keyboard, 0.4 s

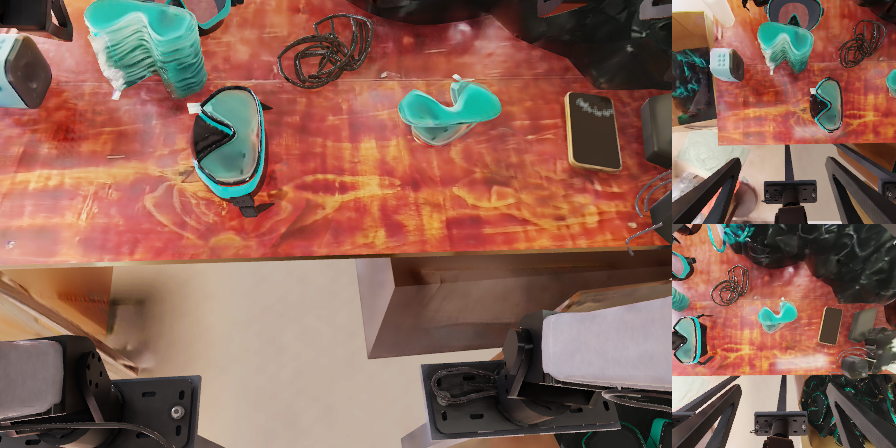R 238 255 369, -4 90 44, 100 3 2, 92. L -268 271 338, -1 91 41, 100 0 3, 92. Camera 558, 3 87 49, 100 -3 0

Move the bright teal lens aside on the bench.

R> a8 f18 w11 k2 e7 L> d35 f30 w5 k5 l1
